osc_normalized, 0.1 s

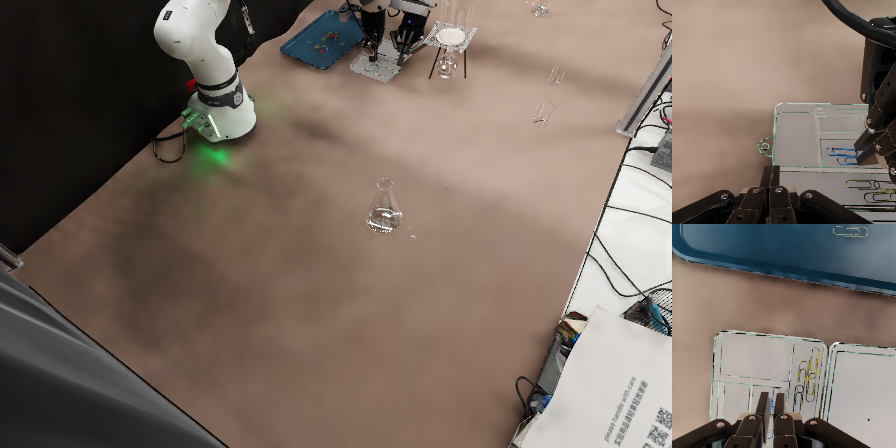R 214 -67 35, 0 0 -100, -9 100 0, 8. L 300 -40 28, 0 -64 -77, -100 1 0, 2. Camera 845 -1142 900, -36 44 -82, 83 55 -7

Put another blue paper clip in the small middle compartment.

[-0.001, 0.003, -0.001, 0.000, 0.000, 0.000, 0.83, 0.000, 0.000, 0.000, 0.000, 0.000, 0.000, 1.00]
